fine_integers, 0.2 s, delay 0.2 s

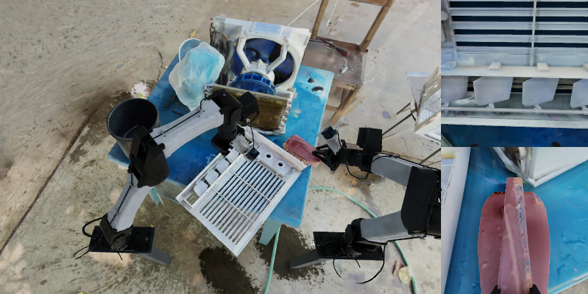R 320 -308 74, 50 58 -64, 75 -66 -1, 21. L 294 23 130, 3 -4 -100, -78 63 -5, 52. Camera -133 31 872, 50 2 -86, 3 -100 -1
32018,-30797,7416,-23316,-10429,-10924,2057,29397,2336,12966,-13490,28281,-800,5171

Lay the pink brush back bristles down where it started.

32107,-30931,6747,-23599,-10365,-10707,0,28708,3108,11980,-13529,28395,255,5232
